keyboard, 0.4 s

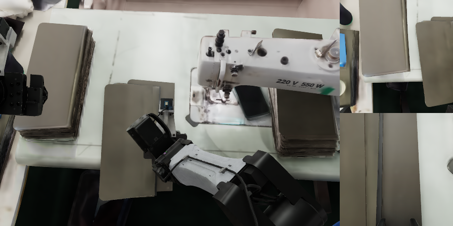R -13 806 303, -2 81 58, 100 5 -3, 24. L -273 512 276, 2 89 45, 100 1 -7, 91. Camera 822, 0 91 42, 100 0 0

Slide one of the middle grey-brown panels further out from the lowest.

R> a8 r1 z25
